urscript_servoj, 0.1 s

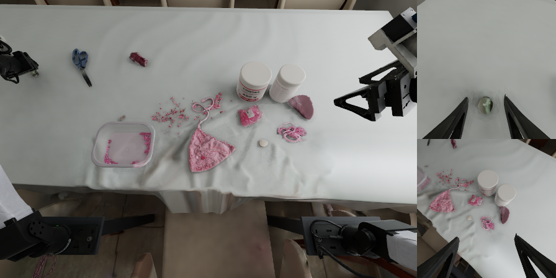R joints 4 73 77 -61 -20 -26, 305 -321 260, 49 38 -78, 60 -80 -1, 88. L joints 27 155 136 -27 1 0, 605 714 37, 62 32 -71, 46 -89 0, 57. Camera 80 -21 554, 37 1 -93, 0 -100 -1
servoj([0.0715, 1.2714, 1.3440, -1.0628, -0.3431, -0.4536]) # right
rq_move(11) # right
servoj([0.4799, 2.7124, 2.3717, -0.4631, 0.0098, -0.0048]) # left
rq_move(96) # left

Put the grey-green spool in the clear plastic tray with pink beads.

rq_move(9) # right
servoj([0.4819, 2.7156, 2.3470, -0.4483, 0.0073, -0.0092]) # left
rq_move(95) # left
